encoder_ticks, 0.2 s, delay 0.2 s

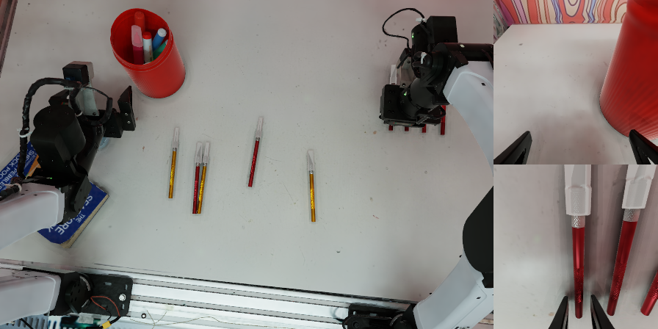R joints 5 123 91 -59 0 5, 400 -268 15, -1 0 -100, 0 -100 0, 20. L joints -2 91 20 43 -4 -1, 378 304 57, 89 4 -45, 4 -100 -1, 93. Camera 140 4 746, 18 2 -98, 11 -99 0
2110,3447,3088,1375,2051,2109,20,2026,3082,2281,2543,2002,2032,93

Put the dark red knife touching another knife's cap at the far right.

2161,3397,3138,1276,2049,2164,21,2026,3082,2281,2543,2002,2032,93
